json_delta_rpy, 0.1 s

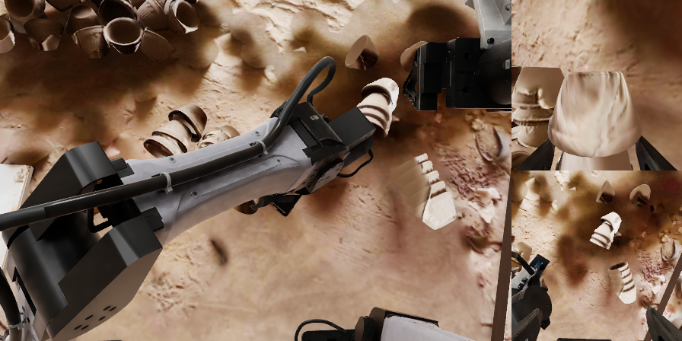R 273 -274 302, 46 1 -89, 1 -100 -1, 92. L 266 -69 67, 35 20 -91, -54 -75 -37, 70. Camera 7 -12 681, 40 -8 -91, -5 -100 7

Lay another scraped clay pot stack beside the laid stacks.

{"left": {"position": {"x": 0.0, "y": -0.4, "z": 0.1}, "rotation": {"roll": 0.2, "pitch": 0.1, "yaw": 0.1}, "grip": 0.73}}
